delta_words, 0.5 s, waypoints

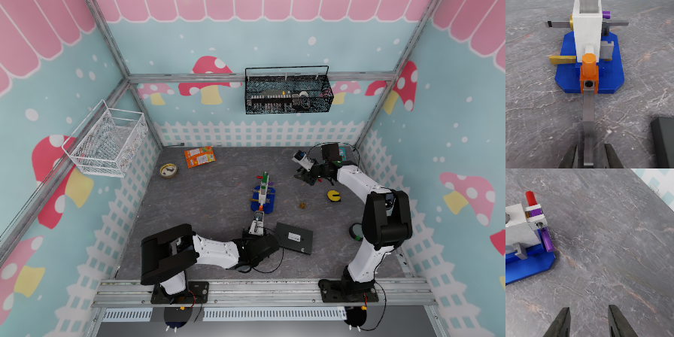R 206 741 570, -59 69 43, 52 -8 85, 33. L 25 815 353, 16 50 85, 98 0 -18, 22. Camera 876, 0 78 63, 100 0 0

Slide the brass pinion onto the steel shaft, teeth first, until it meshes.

R right 1 down 49 near 31 tipnear 20 cw 5 tipright 22 open 6 L right 0
